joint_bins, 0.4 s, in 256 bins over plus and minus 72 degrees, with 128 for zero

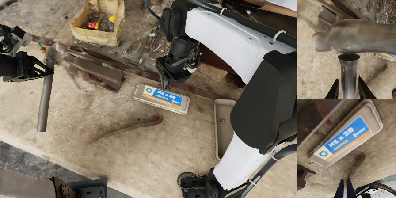R joints 16 111 96 -81 -9 80, 322 -99 118, -14 14 -98, -90 -44 7, 3. L joints 26 103 87 -67 38 27, 369 285 156, 36 -50 -79, -15 -87 48, 29. Camera 48 4 562, 45 -8 -89, -9 -100 4

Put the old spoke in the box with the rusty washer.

135 130 131 133 134 102 29 127 130 130 125 118 143 0
